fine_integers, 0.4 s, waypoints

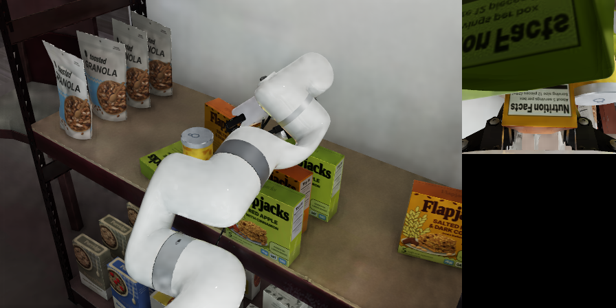R 611 277 135, 15 70 -70, -98 21 1, 40. Camera -213 -326 744, 66 50 -56, 60 -80 0
61119,27655,13484,-15314,19052,6536,3963

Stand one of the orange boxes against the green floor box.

61001,27730,13278,-15400,18895,6403,6408
